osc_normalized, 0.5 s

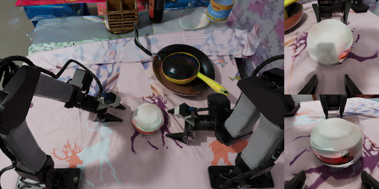R 188 -97 24, 14 92 -36, 99 -17 -4, 93. L 223 85 35, -15 -88 -44, -98 17 -1, 46. Camera -78 9 722, 49 -1 -87, -2 -100 0

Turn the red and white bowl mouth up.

[0.035, 0.120, -0.012, 0.059, -0.008, -0.001, -1.00, 0.004, -0.115, -0.020, -0.103, 0.018, 0.003, 0.02]
